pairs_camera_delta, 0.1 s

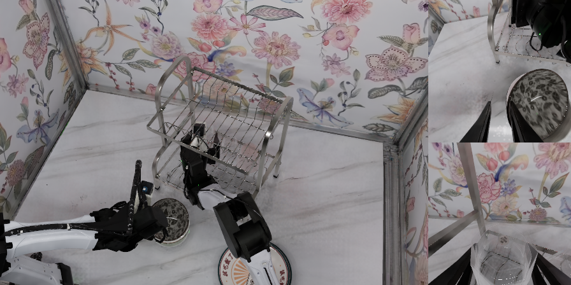R -33 -23 1371, 15 -71 68, 99 11 -10, 75. L -192 195 1194, 8 -18 98, 96 26 -4, 30. Camera 1204, 0 -59 -80

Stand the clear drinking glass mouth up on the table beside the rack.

R: position x=+0 y=+0 z=+0 rotation rx=-0.1 ry=+0.0 rz=+0.0 grip=-5 | L: position x=+11 y=+2 z=+2 rotation rx=-0.9 ry=+2.6 rz=+0.4 grip=-4
